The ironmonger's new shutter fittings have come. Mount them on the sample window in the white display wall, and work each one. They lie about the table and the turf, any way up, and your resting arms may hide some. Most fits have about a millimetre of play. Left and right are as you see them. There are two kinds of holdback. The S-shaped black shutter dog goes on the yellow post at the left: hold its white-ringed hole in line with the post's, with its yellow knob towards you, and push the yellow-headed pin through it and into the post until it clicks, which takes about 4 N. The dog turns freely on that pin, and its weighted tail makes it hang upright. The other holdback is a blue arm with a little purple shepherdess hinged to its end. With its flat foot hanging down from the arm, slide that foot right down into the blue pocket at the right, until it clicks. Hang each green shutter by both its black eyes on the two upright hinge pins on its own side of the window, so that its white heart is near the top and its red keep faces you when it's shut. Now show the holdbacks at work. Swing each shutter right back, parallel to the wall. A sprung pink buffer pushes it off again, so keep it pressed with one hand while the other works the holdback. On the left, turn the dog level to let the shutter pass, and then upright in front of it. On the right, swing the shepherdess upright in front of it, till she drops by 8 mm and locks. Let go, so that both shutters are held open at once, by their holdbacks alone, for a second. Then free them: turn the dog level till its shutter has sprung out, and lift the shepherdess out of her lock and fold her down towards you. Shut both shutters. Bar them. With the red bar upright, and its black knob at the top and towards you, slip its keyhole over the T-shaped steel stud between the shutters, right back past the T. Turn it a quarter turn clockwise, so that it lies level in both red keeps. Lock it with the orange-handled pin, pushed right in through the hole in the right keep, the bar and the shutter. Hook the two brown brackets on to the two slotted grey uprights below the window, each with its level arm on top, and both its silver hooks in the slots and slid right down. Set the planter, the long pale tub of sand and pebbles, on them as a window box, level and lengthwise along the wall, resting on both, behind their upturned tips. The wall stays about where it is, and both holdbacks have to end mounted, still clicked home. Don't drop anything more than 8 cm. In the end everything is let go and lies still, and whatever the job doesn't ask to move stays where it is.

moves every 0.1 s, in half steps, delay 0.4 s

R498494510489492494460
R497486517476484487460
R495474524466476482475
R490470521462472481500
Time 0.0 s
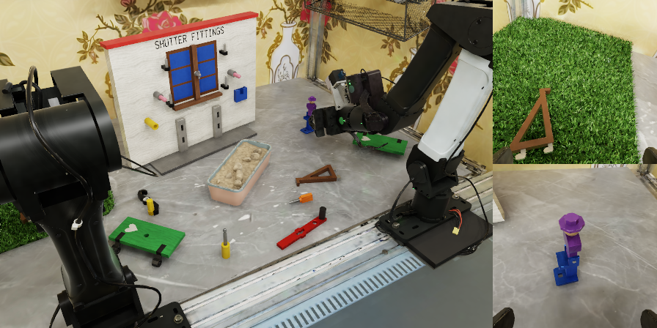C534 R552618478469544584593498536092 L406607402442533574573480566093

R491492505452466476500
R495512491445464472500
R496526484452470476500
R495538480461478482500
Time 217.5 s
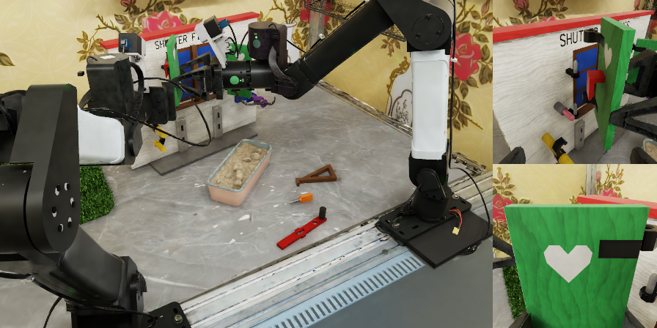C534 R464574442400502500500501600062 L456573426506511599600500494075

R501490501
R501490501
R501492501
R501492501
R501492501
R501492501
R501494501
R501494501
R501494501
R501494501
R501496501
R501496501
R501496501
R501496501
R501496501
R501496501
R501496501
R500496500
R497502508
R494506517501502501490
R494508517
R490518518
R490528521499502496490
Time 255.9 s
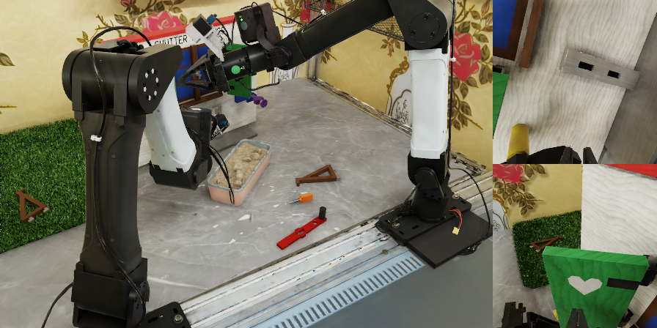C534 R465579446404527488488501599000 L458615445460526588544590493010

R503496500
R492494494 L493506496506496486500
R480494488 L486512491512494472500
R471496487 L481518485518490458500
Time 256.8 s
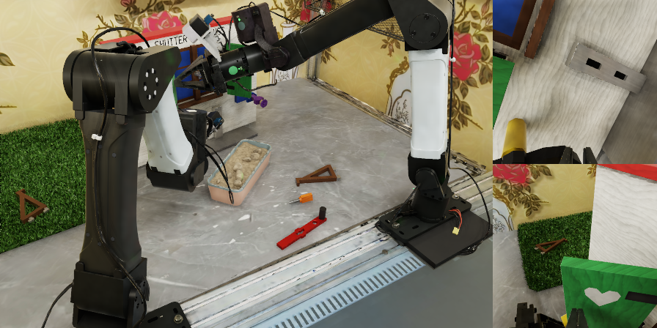C534 R463577442404526486485500599000 L456615445460525588554584501010

R491516517496506496500 L453518451511480448500
R491514517496506496500 L442516448510474446500
R491514517497506497500 L443496458512474452500
R491514517497506497500 L470476471515482458500
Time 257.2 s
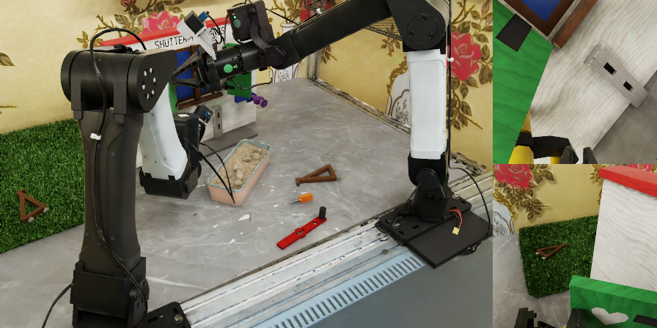C534 R461576441404525485485499599000 L456614444465521591572569511010

R493516515496506496500 L485472478515488464500
R493516515496506496500 L491484481509492475500
R493516515496506496500 L491492481503494480500
R493516515496506496500 L489494480502494484500
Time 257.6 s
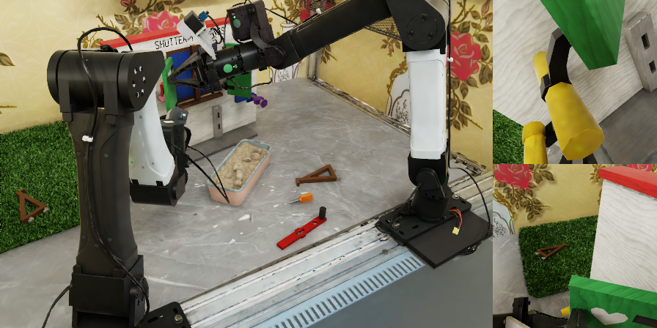C534 R461576441404525485485499599000 L448616439462525589584550522010

R493516515496506496500 L488488478502492484500
R493514513497506497500 L485484478503492483500
R496508510 L482486478502490487500
R497502506 L484492480502492490500
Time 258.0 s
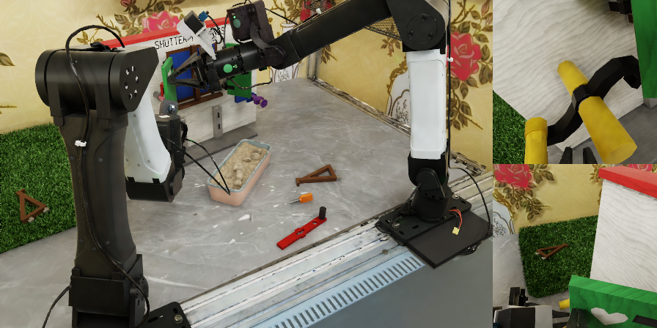C534 R461576441404525485485499599000 L448613438463525589589538527010

R498498504 L482496481500490494500
R498498504 L482498481499490496500
R498498504 L482496481500490497500
R498498504 L482496481499490499500
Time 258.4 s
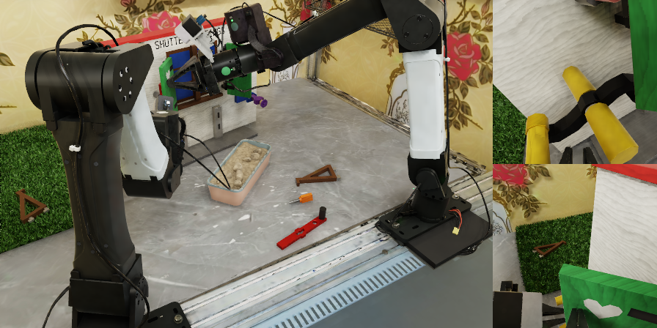C534 R460578442404526487486501599000 L448611438464525590591532527010

R498498504 L481496483499490499500
L481496483499490499500
L481496483499490499500
L481496483499490499500
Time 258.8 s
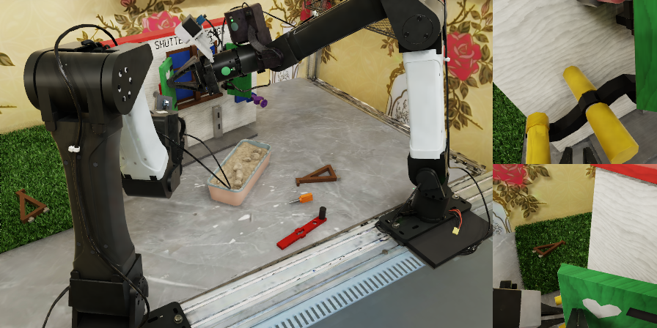C534 R460578442404526487487501599000 L448611438465526590591530527010

L481496483499490499500
L482496484500492500500
L482498487500492500500
L489496494501494501500
L506498500
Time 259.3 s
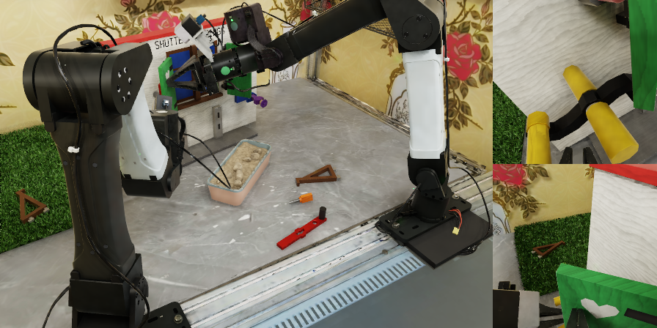C534 R460578443404526487487500599000 L448610437465526590591530527010

L513498502
L513498502
L513498502
L513498502
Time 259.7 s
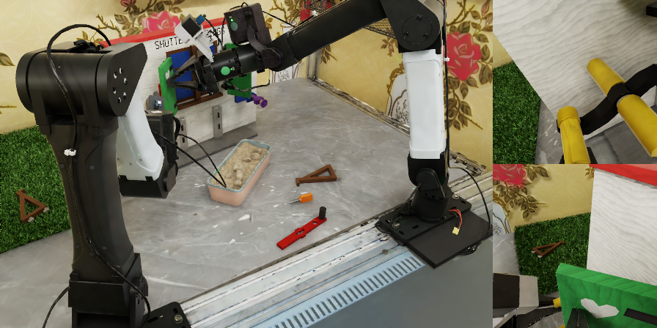C534 R460578443404526487487500599000 L444610435460526588590530532010

L513498502
L513500502
L510498502
L507498502
L507498502
L507500502
L507500502
L507498502
L507498502
L507498502
L507498502
L507498502
L507498502
L506498503
L504498502
L503498503
L503498503
L503498503
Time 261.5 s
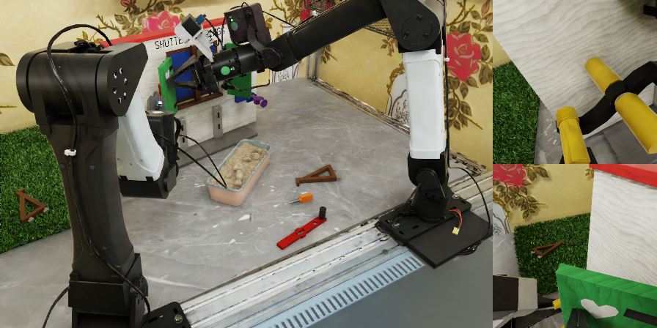C534 R460578443404526487487500599000 L444610435460527588590530532010

L503498503
R490500498 L503498503
R482500498 L503498503
R475500499
R473502498
R473504495
R472504497
R473504498
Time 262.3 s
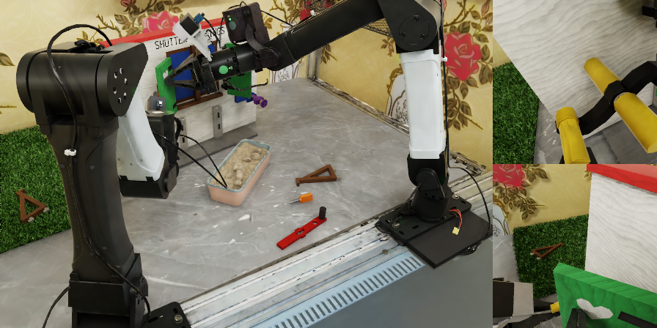C534 R458577443404525488487500599000 L445610435460526588590530532010

R477506499
R483508500
R486510502
R484510504
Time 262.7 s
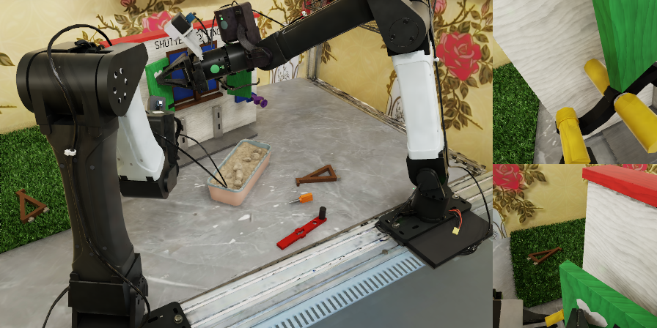C534 R454577444404524487487499599000 L445610435460526588590530532010

R484510504
R490510501497500494500
R496512498497500494500
R499512496497500494500
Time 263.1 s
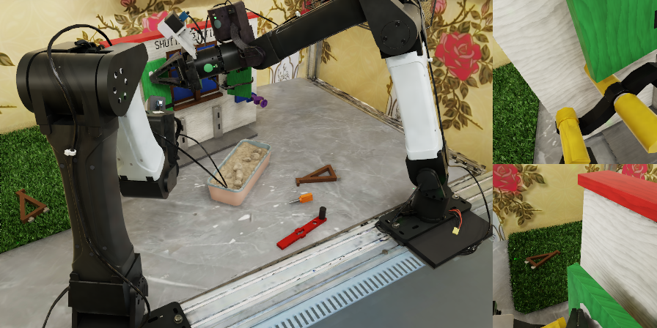C534 R451576445404524487487499599000 L445610435460526588590530532010

R499512496
R499512496
R499512496
R499512496
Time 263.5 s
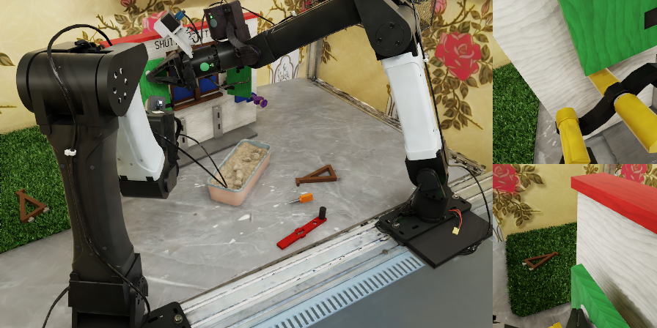C534 R449576446404524487487499599000 L445610435460526588590530532010

R499512496
R500512497
R500510497
R500510497
R500510497
R500510497
R501510499
R501508499
R501506499
R501504499
R500504500
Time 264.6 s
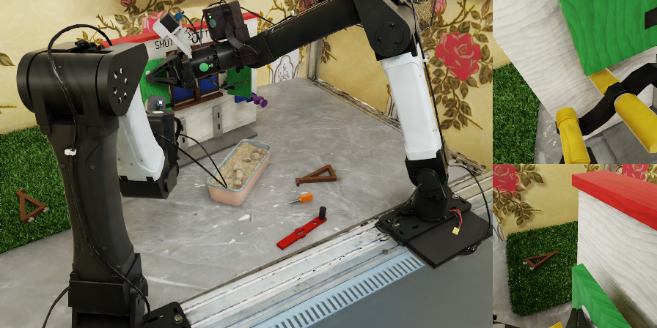C534 R449577445404525487486500599000 L445610435460526588590530532010

R500504500
hold
hold
hold
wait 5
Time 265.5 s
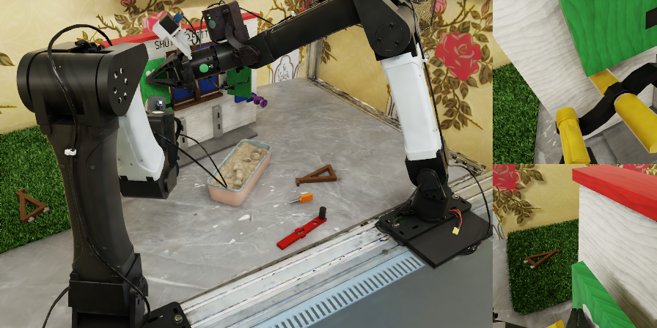C534 R449578445404526487486501599000 L445610435460526588590530532010

L508510503496502507500
L515522507494506514500
L521530513490510524500
L524526516488512531500
L524510522488514539500
L523498525488514545500
L525492526488514548500
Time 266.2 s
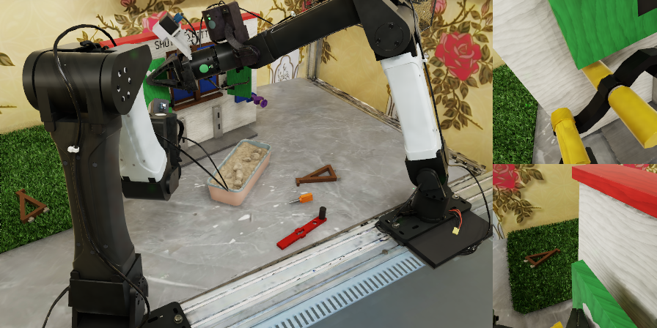C534 R449578445404526487487501599000 L446613436460527587589535530010

L525488526488512548500
L525486526488510548500
L519488523488508548500
L511490514483506549500
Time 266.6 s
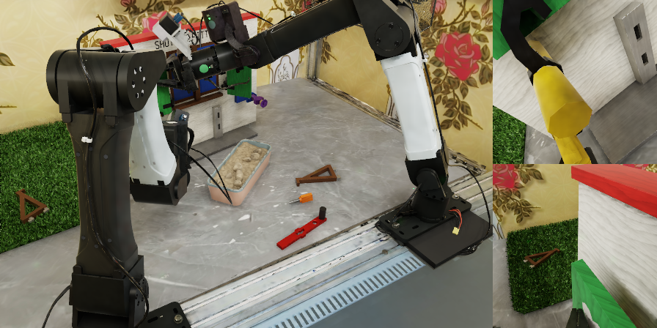C534 R449578445404526487487501599000 L450619438462530588583553518010

L505492509479506550500
L507494504476506553500
L507494504472508555500
L513498488478504540500
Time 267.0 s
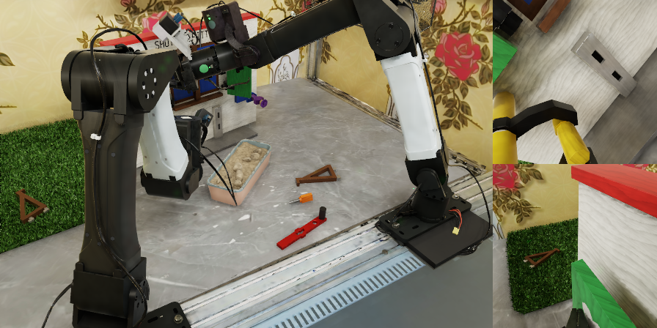C534 R449578445404526487487501599000 L457617444464526590570571508010

L513500473482502525500
L512498466488498514500
L501496469493496507500
L492494469496494504500
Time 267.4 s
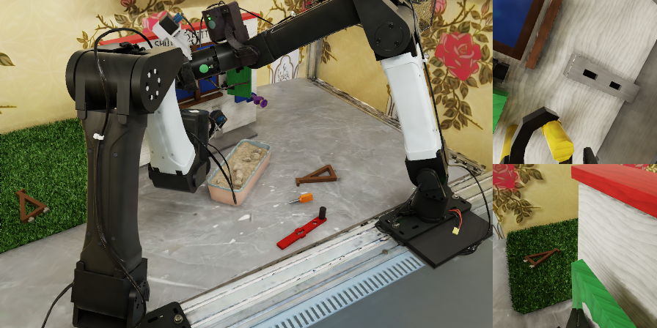C534 R449578445404526487487501599000 L459614446463524590552586498010

L489494469497494503500
L494494467497494503500
L495492469499494501500
L496492470499494501500
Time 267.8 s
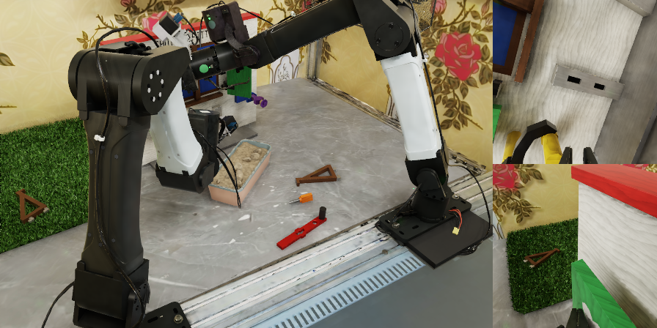C534 R449578445404526487487501599000 L464615444464526590545589493010

L492496469499492501500
L491496473497492500500
L486498477497492500500
L485498481497494500500
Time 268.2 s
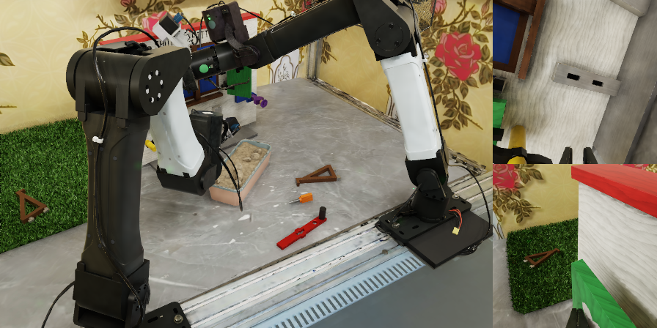C534 R449578445404526487487501599000 L466614442464525590544589493010

L483498483499494499500
L483498483499494499500
L483498483499494499500
L483498483499494499500
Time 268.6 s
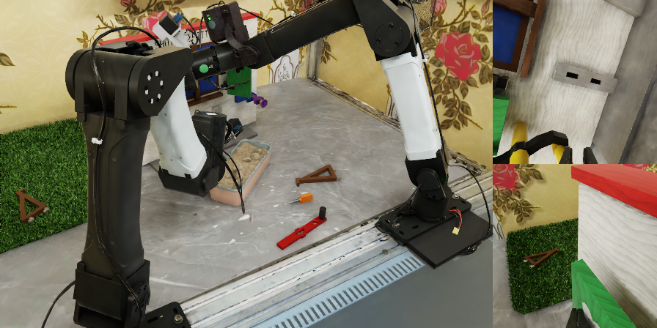C534 R449578445404526487487501599000 L466614441464525590543590492010

L483498483499494499500
L483498483499494499500
L486498486499494499500
L492500491
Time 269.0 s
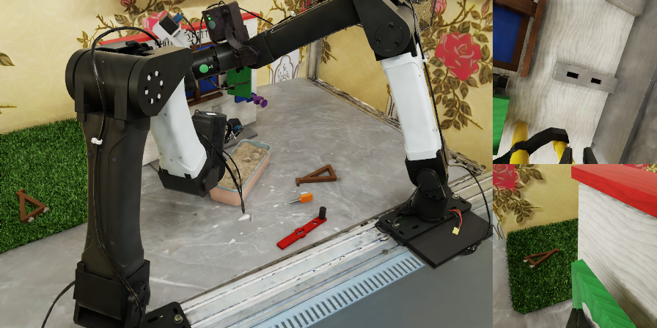C534 R449578445404526487487501599000 L466614441463525590543590492010

L496504496
L497506497
L496504498
L496504498
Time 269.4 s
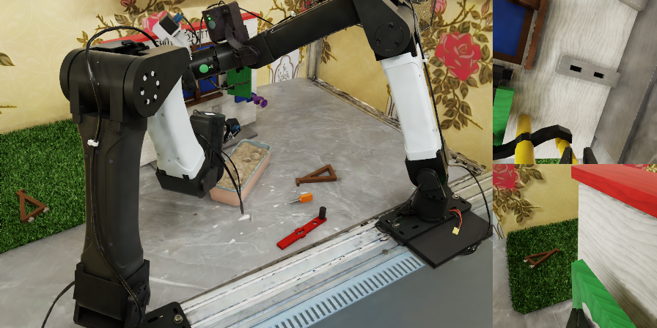C534 R449578445404526487487501599000 L465613439462525589544590493010

L496504498
L499504499
L499504499
hold
L499504499
L499504499
L499504499
hold
L499502499
L499502499
L497502500
L497502500
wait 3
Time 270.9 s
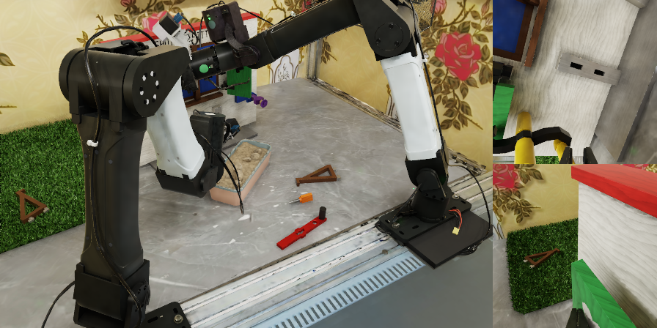C534 R449578445404526487487501599000 L465613439461526589544590493010

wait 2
R504500496
R507500493
R510500490
R513502485
R523502475
R532498464
R541486456
R546468450504502507500
R563466470496508510500
R579476491486514508500
R590488511477520505500
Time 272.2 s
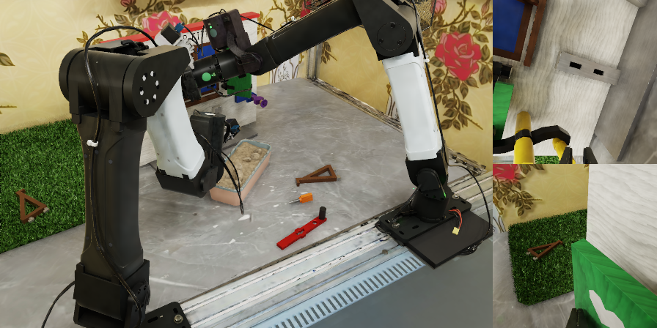C534 R451583442405530487487503599000 L465613439461526589544590493010

R593496522472522505500
R594498529470524506500
R580496523473522506500
R579496522472522508500
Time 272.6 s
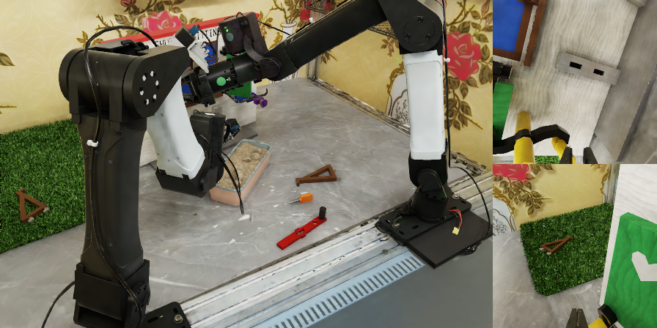C534 R460582436405529488489507599000 L465613439461526589544590493010

R579498522469522511500
R572498520473520509500
R574502523470520509500
R576502522469520511500
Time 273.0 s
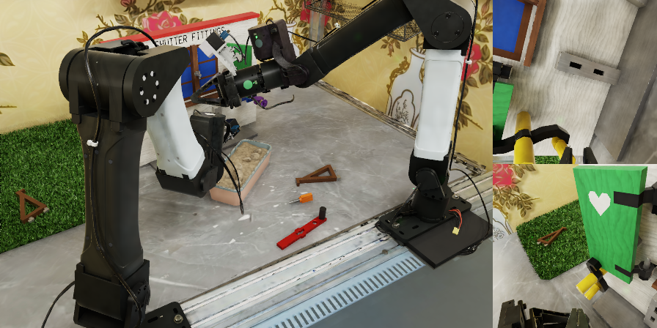C534 R473586440404529495502522598000 L465613439461526589544590493010

R566500514474516511500
R568504516470516512500 L511480509505504487500
R569504514467516512500 L522460520508508473500
R558502511474512511500 L524458522509510475500
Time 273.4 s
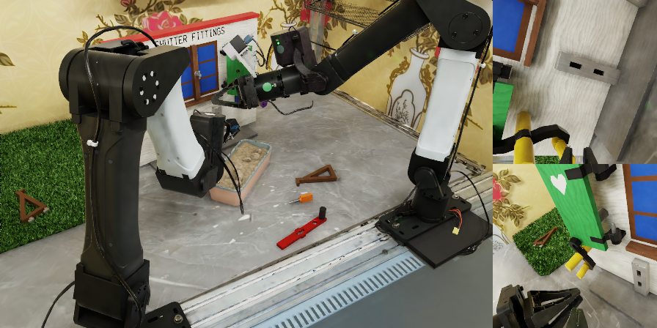C534 R484589444404527503513537592000 L465613439461526589544590493010

R559504513470514512500 L533444532513512468500
R562506516467516515500 L537448533512514464500
R573518522461520515500 L543446536511518456490
R572520526459522517500 L547440538514518454490
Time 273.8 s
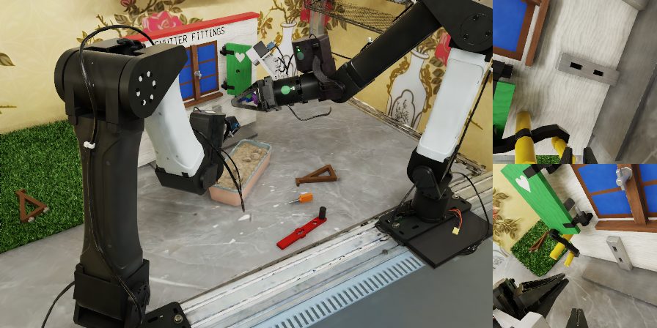C534 R494592449404527510523552582000 L466611439463527589548587494010

R563516526460522519500 L547440538514520451500
R556516527460520522500 L547444538514520451500
R549520528458520520500 L546448536514520451500
R543528528456520520500 L546444536514520451500
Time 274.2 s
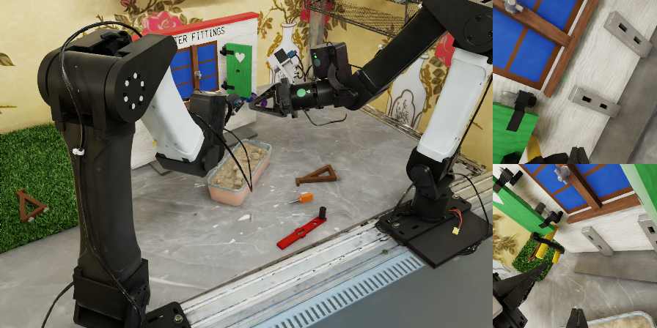C534 R505598455405526519531569566000 L472602444474526593565576497000

R538528528457520522500 L547442538515520449500
R533528529457522522500 L547442538517520451500
R528526532458522523500 L547444538517520451500
R523522533460524525500 L547450538517520451500
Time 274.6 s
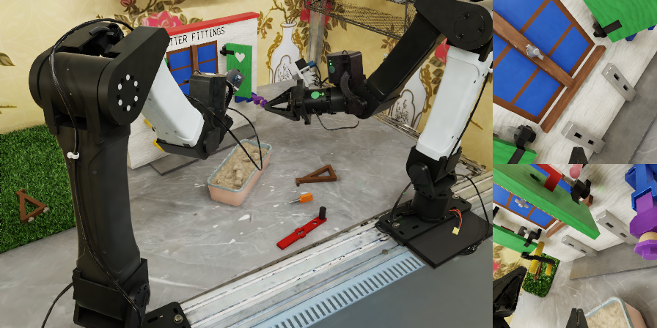C534 R513602462406523527533583545000 L478595449487524596580560495000

R516522537461526526500 L547456541517520451500
R510522543461526526500 L547462544517520451500
R492520549464526523500 L546468545517520451500
R476512553471524522500 L543468542517518454500
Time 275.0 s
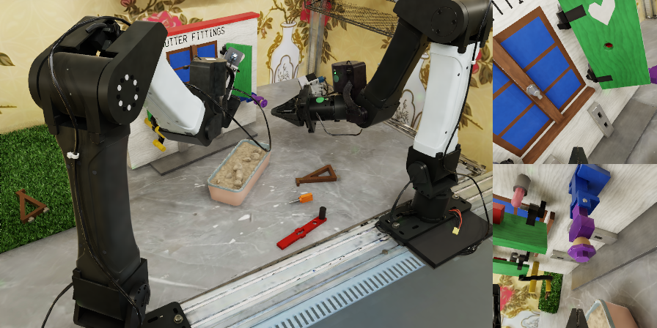C534 R517607467408522533530593523000 L484588453498519598590543493000

R475498543481518518500 L532472533515514464500
R471494530491512514500 L530474535513514468500
R473492521498506510500 L527476537513512473500
R471492519503504506500 L527478540513512476500
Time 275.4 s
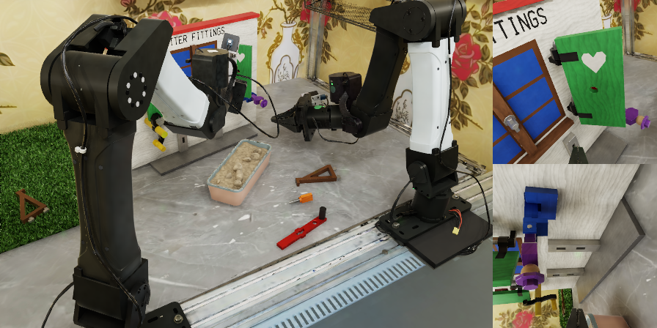C534 R517614473410522539523597498000 L490583458509512599597521488000

R480494514 L520484533510510482500
R490494507 L516490529507508487500
L512492527507506493500
L509494530506504497500
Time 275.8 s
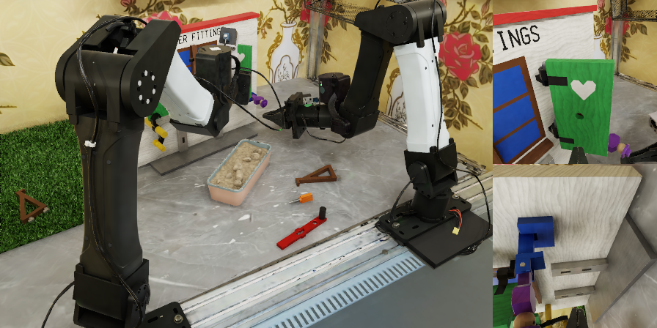C534 R511615479411519542516598490000 L494580463515505599599506485000

R503502497 L508498528504504499500
R503502497 L505500528
R503502497 L505504528
R502502496 L505508526
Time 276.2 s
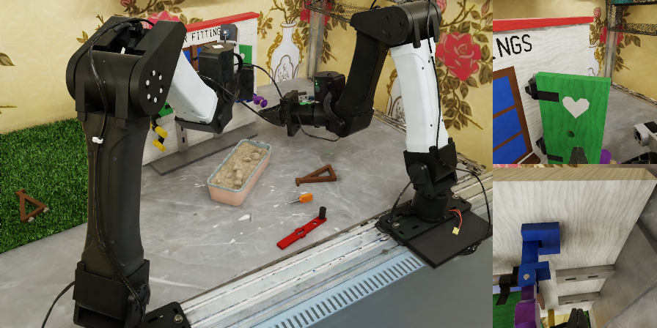C534 R509614480411517543515599491000 L496578466517502598599501483000

R502502496 L504510518
R502502496 L504514513
R502502496 L503514511
R502502496 L503514511
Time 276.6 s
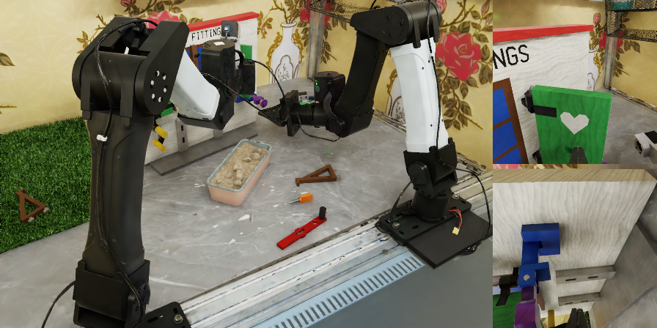C534 R509614481412517544515599491000 L497577469517500598598500483000

R502502496 L503514511
R502502496 L503514511
R502502496 L503514511
R503502497 L501512510
R503504497 L503506506
R503504497
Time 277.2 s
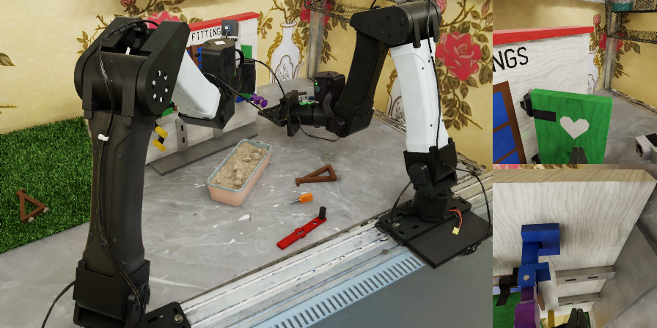C534 R509614481412517544515599491000 L497577470517500598598500483000

R503504497
R503504497
R503504497
R503504497
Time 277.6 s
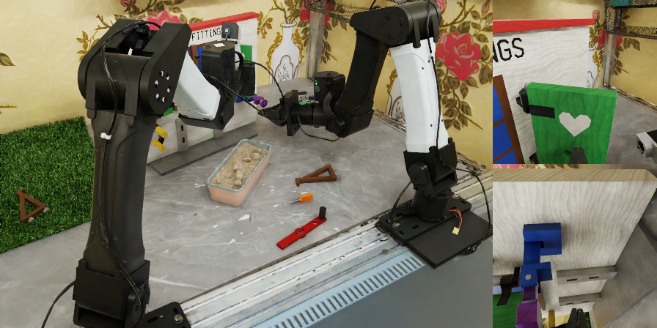C534 R509614481412517544515599492000 L497578471519501598598500481000

R503504497 L511500509
R503504497 L525500518
R503504497 L531500526
R503502497 L529504528500500500500
L526508527
L523508530
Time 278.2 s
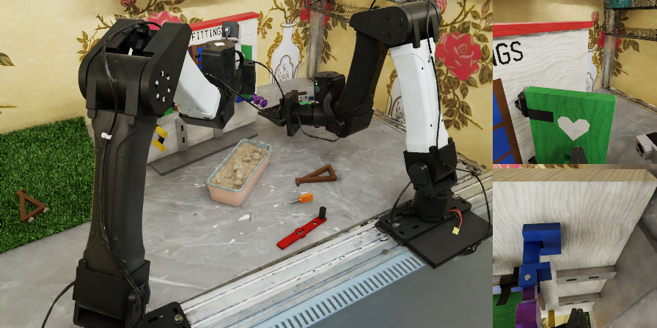C534 R509614480412517544515599492000 L498577473519500598598500481000

L515508533
L509506536
L503508535
L502508537
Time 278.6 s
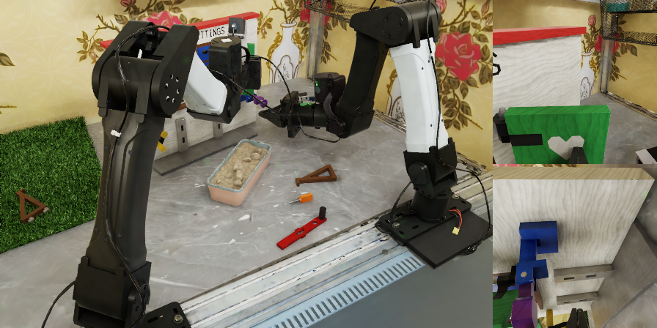C534 R510614480412517544515598492000 L502577478520499598598499480000

R503490497 L499510537
R506482492 L492510538
R507472490 L488512525
R507460490 L488512514
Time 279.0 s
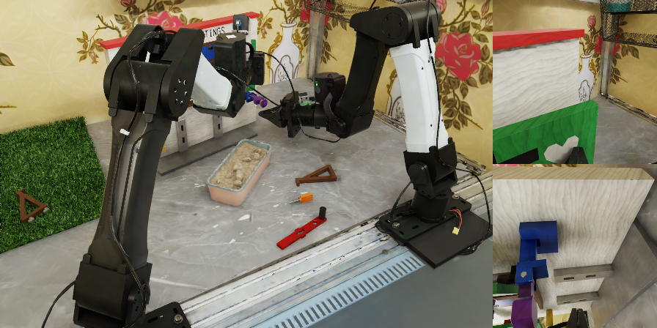C534 R510614480412517544515598492000 L504577483520498598598499480000

R506454494 L490514504
R504458496 L491512503
R501466499 L491510503
R500468500 L491510503
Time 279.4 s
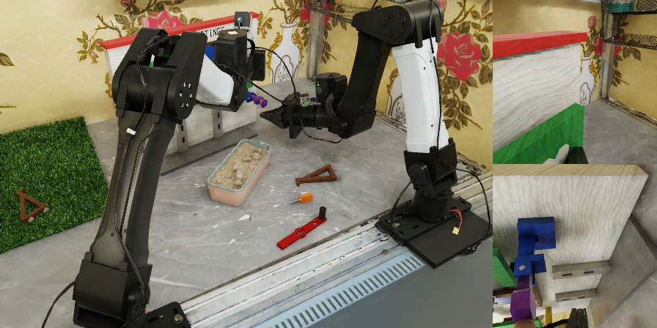C534 R511613479412518544515598491000 L504577488520498598598499480000

R497466506 L491510503
R494462511 L491508503
R487460518 L494508503
R482456525 L494508503
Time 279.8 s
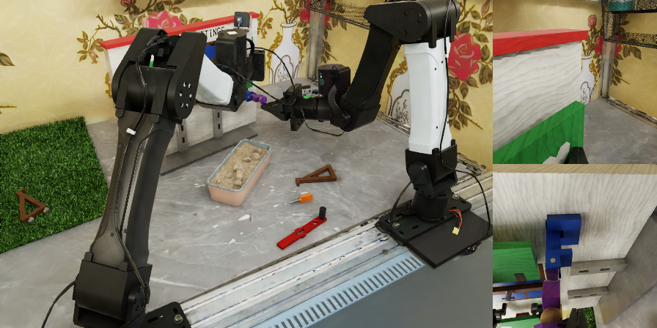C534 R511608478412517544515599492000 L504577488520499598598499480000

R481456526 L496506501
R478458526 L496504501
R482464522 L496502501
R485468519 L496502501
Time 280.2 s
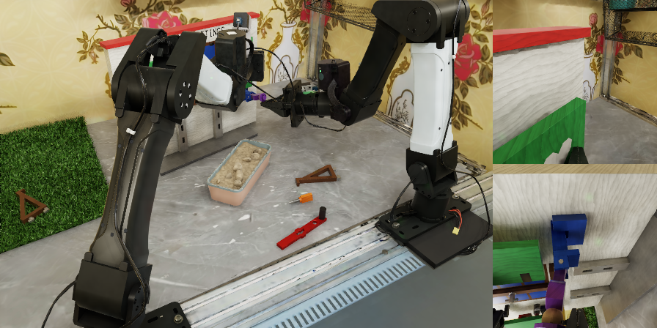C534 R510606479412519543516598490000 L503577488520499598598500480000

R485472517 L496502501
R485472517
R484470518
R484474518
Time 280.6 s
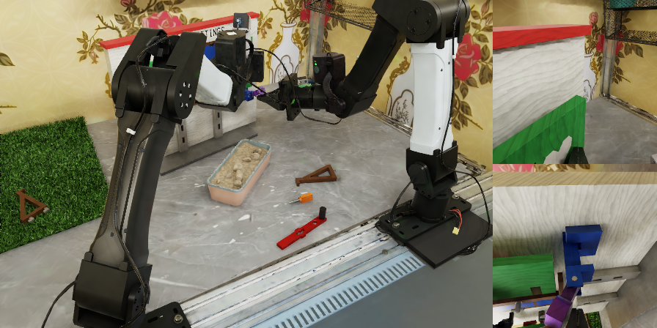C534 R508604482412519543516598490000 L503578489520500598598500480000

R486478514
R488482511
R491490508
R491494508
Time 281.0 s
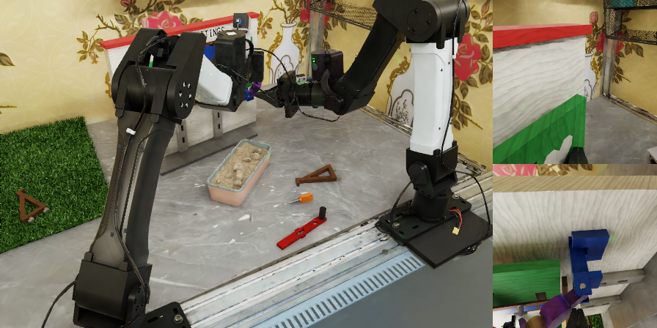C534 R507602483412519543516598491000 L503578489520500598598500480000

R494498506
R497500503
R501496499
R506494494
